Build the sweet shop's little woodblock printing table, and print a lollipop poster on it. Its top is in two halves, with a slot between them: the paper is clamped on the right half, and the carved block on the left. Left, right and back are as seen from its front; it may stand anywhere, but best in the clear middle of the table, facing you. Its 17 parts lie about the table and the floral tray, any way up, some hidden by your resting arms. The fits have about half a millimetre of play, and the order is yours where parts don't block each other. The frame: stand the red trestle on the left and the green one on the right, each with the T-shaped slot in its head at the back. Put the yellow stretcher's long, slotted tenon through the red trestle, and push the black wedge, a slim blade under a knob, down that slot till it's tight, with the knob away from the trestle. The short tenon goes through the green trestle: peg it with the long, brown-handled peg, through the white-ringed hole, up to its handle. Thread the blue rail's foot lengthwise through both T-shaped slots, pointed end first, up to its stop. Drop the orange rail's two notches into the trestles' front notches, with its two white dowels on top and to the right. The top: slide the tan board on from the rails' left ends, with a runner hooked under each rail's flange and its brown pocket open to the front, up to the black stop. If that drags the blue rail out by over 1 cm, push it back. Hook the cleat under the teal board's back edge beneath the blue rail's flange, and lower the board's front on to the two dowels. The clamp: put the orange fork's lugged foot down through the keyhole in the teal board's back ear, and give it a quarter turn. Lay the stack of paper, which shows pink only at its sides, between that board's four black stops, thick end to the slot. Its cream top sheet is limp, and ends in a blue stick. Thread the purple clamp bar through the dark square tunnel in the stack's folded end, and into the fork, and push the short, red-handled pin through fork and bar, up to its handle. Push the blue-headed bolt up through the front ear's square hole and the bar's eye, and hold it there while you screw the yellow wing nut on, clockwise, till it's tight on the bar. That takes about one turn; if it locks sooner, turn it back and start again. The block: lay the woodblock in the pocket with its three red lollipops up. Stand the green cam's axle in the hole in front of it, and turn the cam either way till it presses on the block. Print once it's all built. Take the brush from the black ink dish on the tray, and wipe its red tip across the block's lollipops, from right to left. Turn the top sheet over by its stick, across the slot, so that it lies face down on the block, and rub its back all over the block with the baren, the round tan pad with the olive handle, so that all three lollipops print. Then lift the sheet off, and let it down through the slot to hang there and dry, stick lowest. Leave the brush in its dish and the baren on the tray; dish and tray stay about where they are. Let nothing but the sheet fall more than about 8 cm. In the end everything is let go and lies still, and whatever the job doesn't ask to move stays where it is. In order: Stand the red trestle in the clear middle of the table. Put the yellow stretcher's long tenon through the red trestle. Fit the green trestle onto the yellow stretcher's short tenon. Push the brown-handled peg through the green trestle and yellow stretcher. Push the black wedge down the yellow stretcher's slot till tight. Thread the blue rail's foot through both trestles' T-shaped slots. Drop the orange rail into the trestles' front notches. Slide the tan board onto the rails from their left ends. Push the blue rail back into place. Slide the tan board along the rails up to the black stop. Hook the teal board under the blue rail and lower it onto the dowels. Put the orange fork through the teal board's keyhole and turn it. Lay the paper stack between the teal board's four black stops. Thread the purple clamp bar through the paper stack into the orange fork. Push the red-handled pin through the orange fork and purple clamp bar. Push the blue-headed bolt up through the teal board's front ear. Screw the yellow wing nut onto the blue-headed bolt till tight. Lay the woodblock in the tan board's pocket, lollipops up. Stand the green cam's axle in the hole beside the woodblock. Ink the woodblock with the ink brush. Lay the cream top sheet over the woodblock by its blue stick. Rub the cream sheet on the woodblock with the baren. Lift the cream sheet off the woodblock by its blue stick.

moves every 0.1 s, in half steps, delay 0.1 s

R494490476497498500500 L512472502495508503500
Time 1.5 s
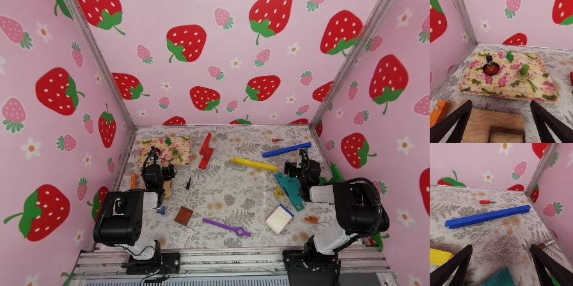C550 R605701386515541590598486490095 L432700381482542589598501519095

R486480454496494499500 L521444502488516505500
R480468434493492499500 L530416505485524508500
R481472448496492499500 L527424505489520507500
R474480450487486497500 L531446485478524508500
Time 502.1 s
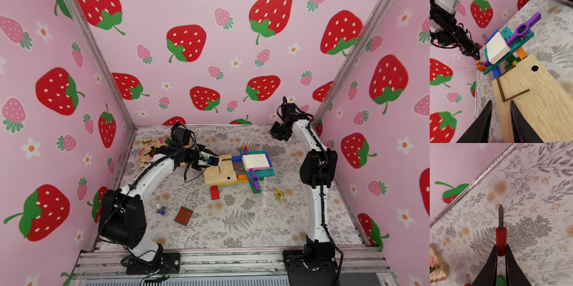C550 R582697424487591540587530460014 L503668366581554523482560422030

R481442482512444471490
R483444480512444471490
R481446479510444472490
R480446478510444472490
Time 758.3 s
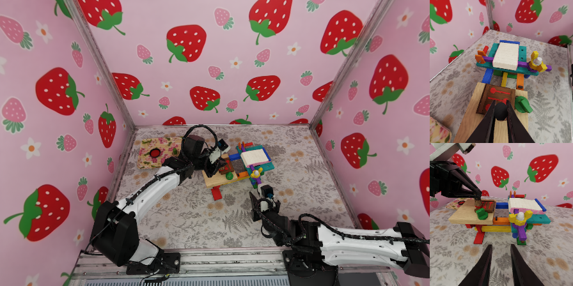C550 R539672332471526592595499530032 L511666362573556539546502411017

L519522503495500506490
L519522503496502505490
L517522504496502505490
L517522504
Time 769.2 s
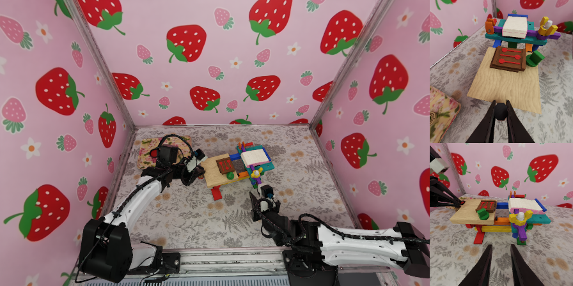C550 R539672332471526592595499530032 L489676358571559539547502412017

L505496507
L503494505
L502494504
L502494504
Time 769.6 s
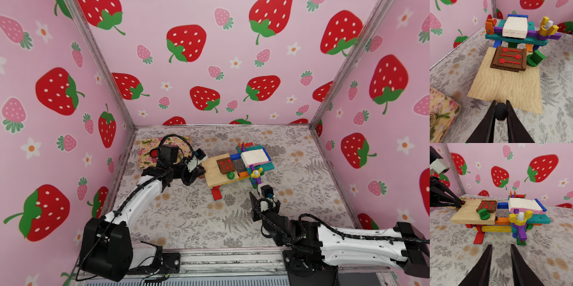C550 R539672332471526592595499530032 L489676358571558539547502412017

L502494504
L502494501
L502496501
hold
hold
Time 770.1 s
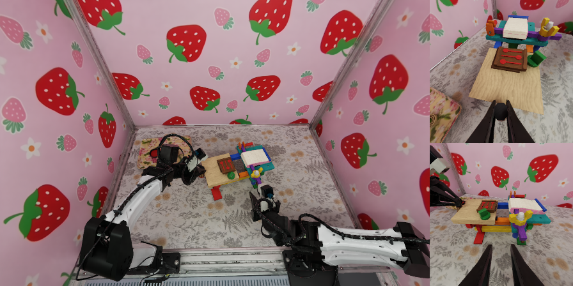C550 R539672332471526592595499530032 L490675359571558540547503412017

L488492498
L477488493
L475470492
L476454488
L479444482
L481440476
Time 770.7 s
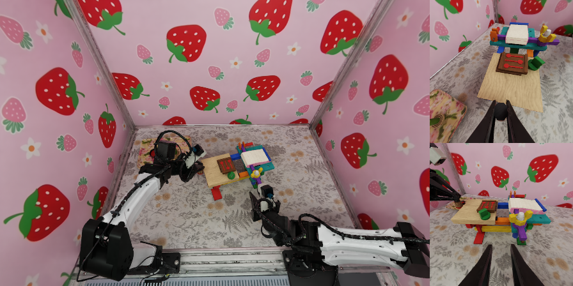C550 R539672332471526592595499530032 L488668361572556541547505412017

L501444477493502502490
L520450480490502502490
L546468489489500504490
L562488497486498504490
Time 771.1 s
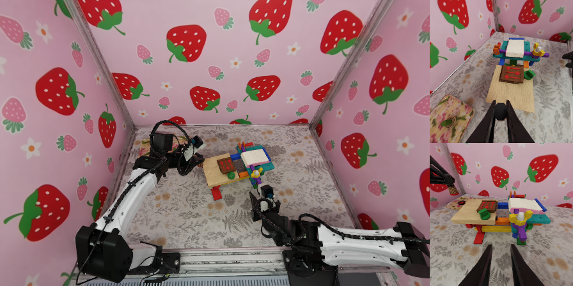C550 R539672332471526592595499530032 L492654361574552542544509411017

L540516502484494507490
L537528512484492507490
L546520520488490505490
L534514518493490505490
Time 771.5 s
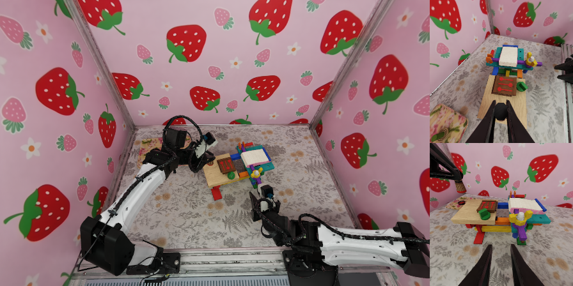C550 R539672332471526592595499530032 L502654362574555538543504410017

L547512519495492503490
L549514526496490505490
L535512527497490503490
L545520525497492503490
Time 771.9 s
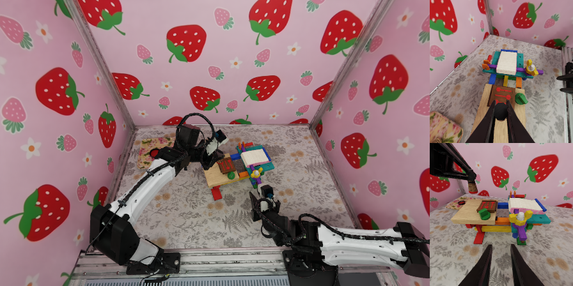C550 R539672332471526592595499530032 L512655364575555537542504409017

L539522525496490505490
L538520527497492503490
L534526521497494503490
L523530519497492503490
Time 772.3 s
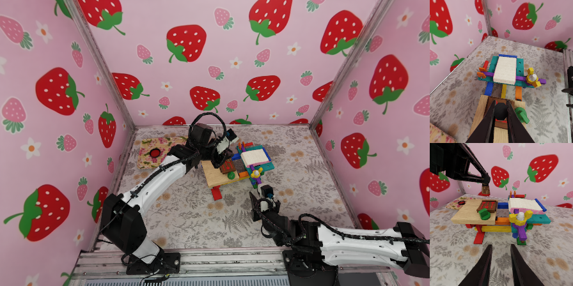C550 R539672332471526592595499530032 L520657366575556536542503409017

L519528518499492504490
L517524517499492504490
L513520516500494503490
L506516515500494503490
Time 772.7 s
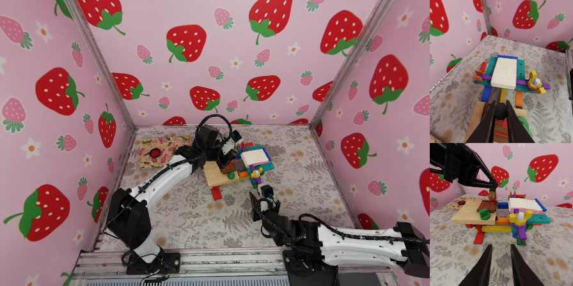C550 R539672332471526592595499530032 L524660367574556537543503410017

L500520513499494504490
L495526509499494504490
L494530508499494504490
L492536506498494506490
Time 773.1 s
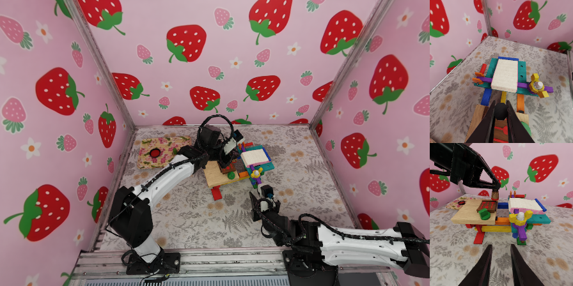C550 R539672332471526592595499530032 L525659369575554538543504410017

L490540502495494506490
L489540501494496508490
L490538499494496508490
L490536499494496508490
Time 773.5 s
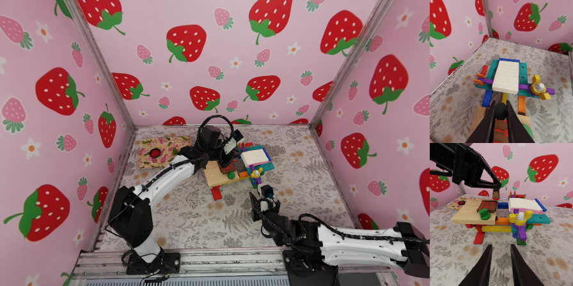C550 R539672332471526592595499530032 L525660369575554539544504410017

L489536501494496508490
L488538498494496508490
L490534499494496508490
L492524501496496505490
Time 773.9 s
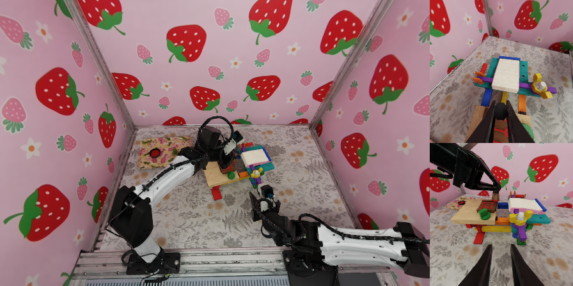C550 R539672332471526592595499530032 L525663369573556538544504410017

L494510500
L496504499
hold
L499494502
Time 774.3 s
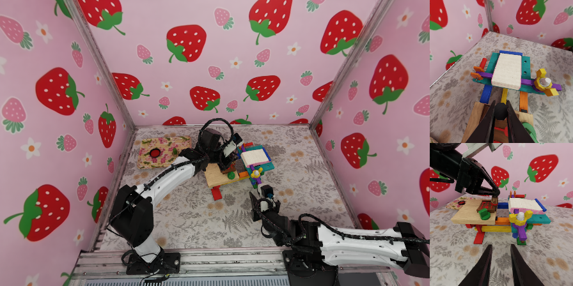C550 R539672332471526592595499530032 L524665369572558539545503411017

L499494502
L500494500
L500494500
L500494500
L500494500
L500494500
L500494500
L498500499
L498504499
L498510496
L498512496500500500490
L498510496
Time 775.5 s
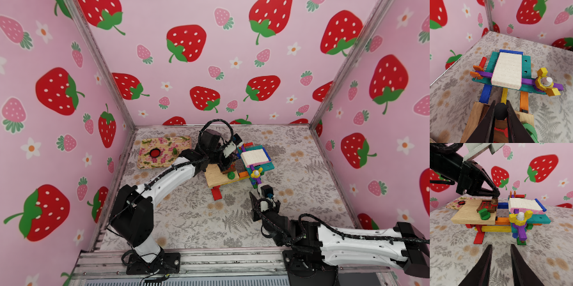C550 R539672332471526592595499530032 L524666369572557539545503411017

L495512496497498500490
L494512495
L495512493
L485512493
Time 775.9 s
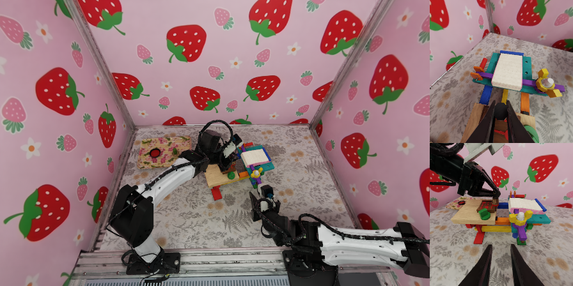C550 R539672332471526592595499530032 L524666369573556540546503411017

L475512492
L469512487
L465512486495500503490
L463514485495500506490
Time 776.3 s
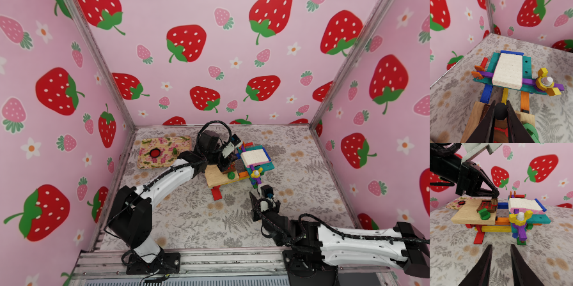C550 R539672332471526592595499530032 L522666369573555541547503412017

L464514483495502506490
L464516483495502506490
L464516480495502506490
L464516480495502506490
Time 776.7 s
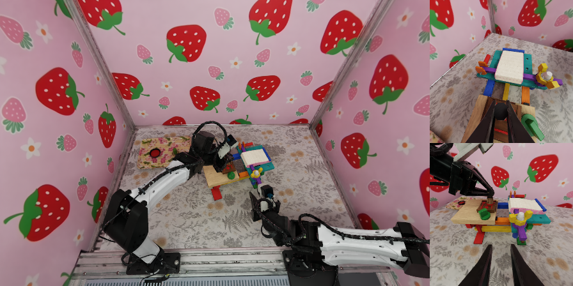C550 R539672332471526592595499530032 L518666368573555541547503412017

L466516482495502506490
L474514484495504506490
L474516484493504505490
L476516482493504505490
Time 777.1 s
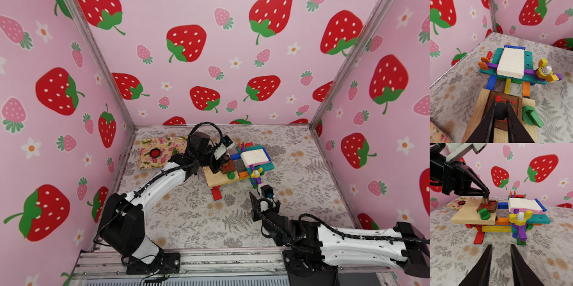C550 R539672332471526592595499530032 L515666367573555541547504412017

L474516481493504505490
L473516482495502506490
L473516482495502506490
L476514482495502506490
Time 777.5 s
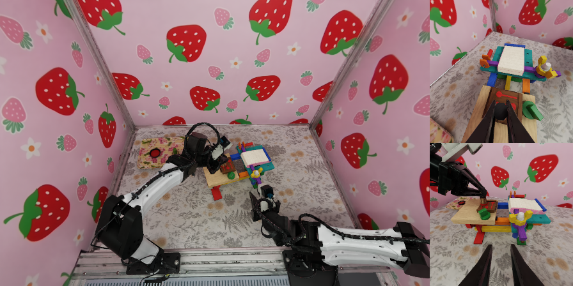C550 R539672332471526592595499530032 L513666366573555542548504412017

L480514483493504505490
L484514484493504505490
L488514487493504505490
L488514487493502505490
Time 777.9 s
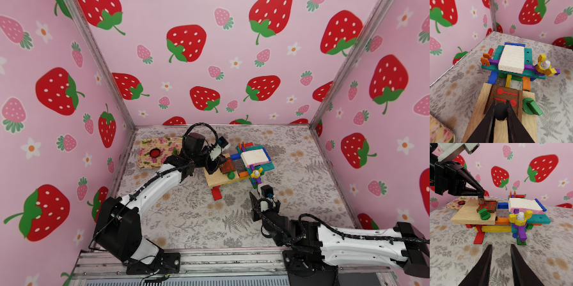C550 R539672332471526592595499530032 L512666366573555541547504412017

L489516485493502505490
L489516485493502505490
L490514487493502505490
L492514491493502505490
L495514493493502505490
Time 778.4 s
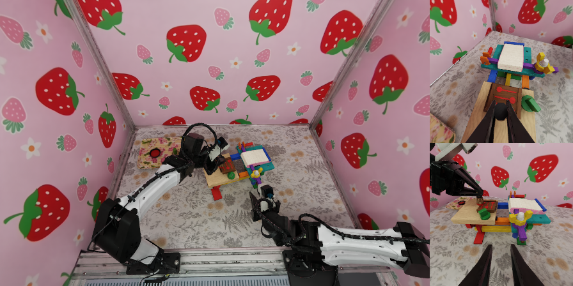C550 R539672332471526592595499530032 L511666365573555541547504412017

L497514495495500503490
L497514495495500503490
L498512496495500503490
L498512496
L498510496
L498510496
L497510497
L497510497
L498510499
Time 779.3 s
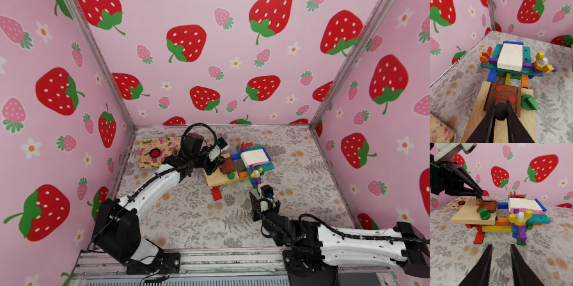C550 R539672332471526592595499530032 L511666365573555540546504411017

L498510499
L498510499
L498510499
L498510499
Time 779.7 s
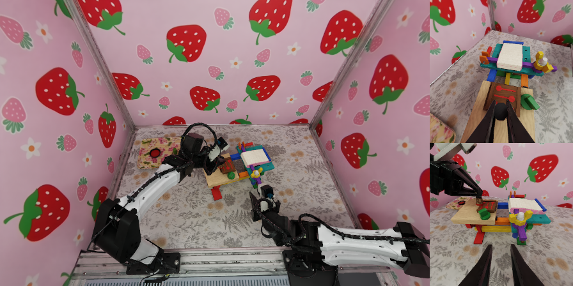C550 R539672332471526592595499530032 L510666365573556540546504411017

L498510499
L498508499
L500510500
L498492499
L498476499500500500490
L488456508501496498490
L480432520507492495490
L463426544512484492490
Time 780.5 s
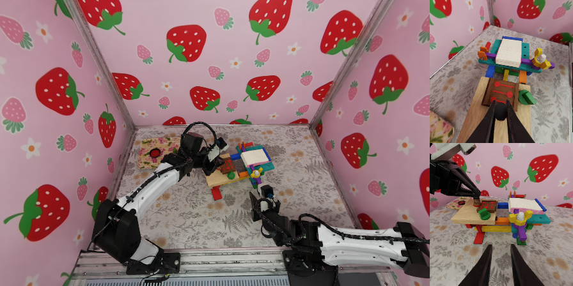C550 R539672332471526592595499530032 L508667363570562536547498412017

L453420568522480490490
L452412588530476486490
L473408579533482486490
L474412583536482486490
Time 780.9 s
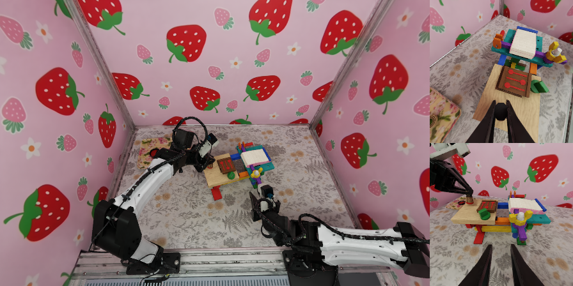C550 R539672332471526592595499530032 L497667369564566540557495418017

L471416588538480485490
L458420603538476485490
L471416593541480485490
L471414596544482485490
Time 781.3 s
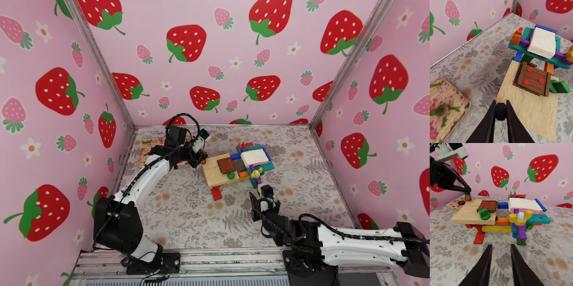C550 R539672332471526592595499530032 L489669375559567545565494424017

L466414599546480486490
L451422608547476487490
L464418595546480489490
L464420593546482489490
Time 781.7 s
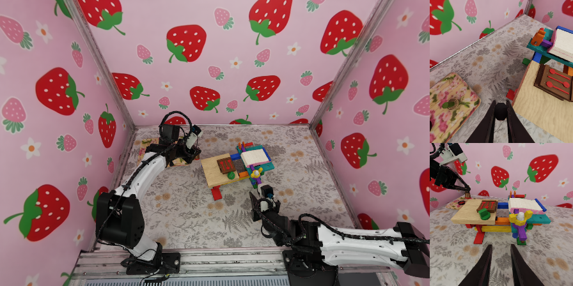C550 R539672332471526592595499530032 L481671383554566552573495432017

L460424594546482489490
L445430603545478490490
L459428589545482490490
L458428585545482493490
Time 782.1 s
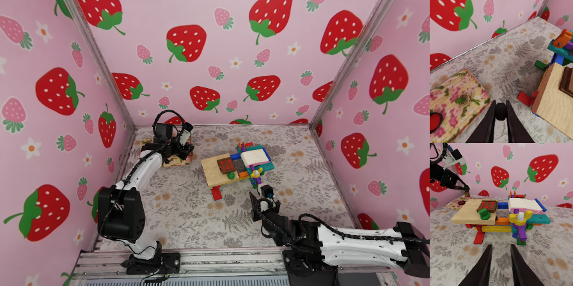C550 R539672332471526592595499530032 L472675390549565558579495439017

L453428586546482492490
L437438593545478493490
L450440581542482494490
L450444578542482496490
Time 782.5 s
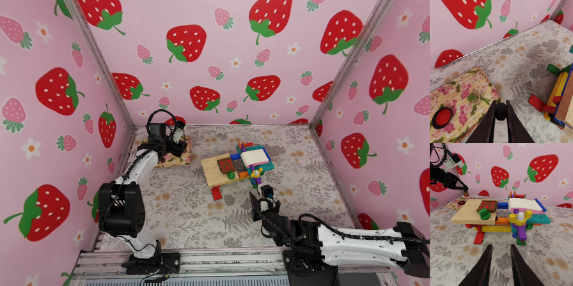C550 R539672332471526592595499530032 L463677396543564564585496447017

L447440578544482498490
L432444584544478498490
L444440576544482498490
L444442573544482498490
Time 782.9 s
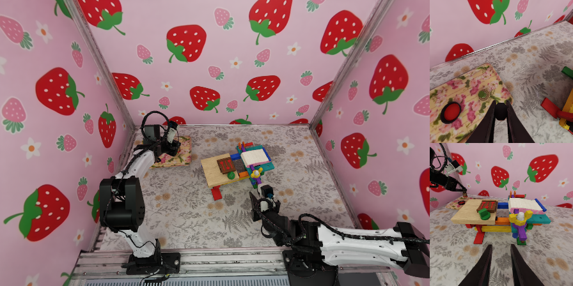C550 R539672332471526592595499530032 L454682400537564568589496455017

L441442573545482499490
L427448577544480500490
L441442570544482500490
L441442568543482502490
